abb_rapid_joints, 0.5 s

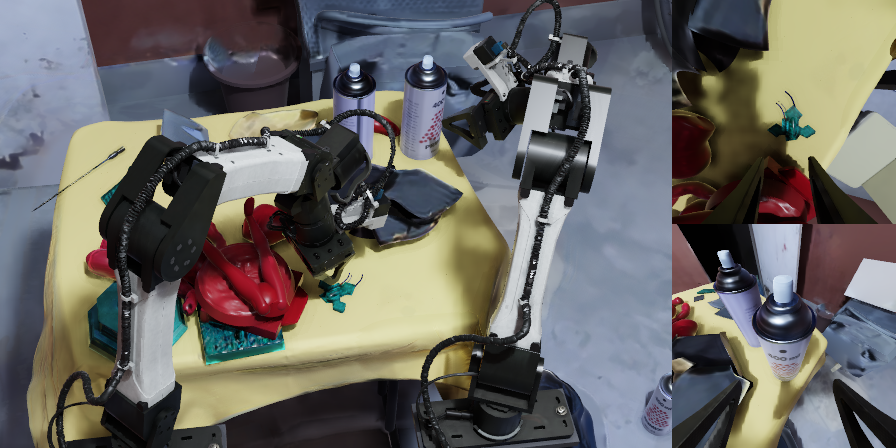R joints -23 124 90 -25 -59 -55, 503 -284 125, 57 70 -44, 77 -64 -2, 94. L joints -44 105 72 -49 3 22, 253 -32 65, 7 -15 -99, -92 -40 0, 45. Camera -576 51 1125, 65 -8 -76, -12 -99 0
T_ROB_R: MoveAbsJ [-22.6,124.0,89.8,-25.4,-59.5,-54.5], vmax, fine, tool0;
T_ROB_R: g_MoveTo 93.6;
T_ROB_L: MoveAbsJ [-44.5,105.0,72.3,-48.5,3.3,22.1], vmax, fine, tool0;
T_ROB_L: g_MoveTo 45.2;

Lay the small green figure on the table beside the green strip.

T_ROB_R: MoveAbsJ [-18.6,125.2,89.3,-18.4,-57.5,-48.4], vmax, fine, tool0;
T_ROB_R: g_MoveTo 94.0;
T_ROB_L: MoveAbsJ [-45.9,106.8,68.2,-42.4,3.0,20.1], vmax, fine, tool0;
T_ROB_L: g_MoveTo 35.5;
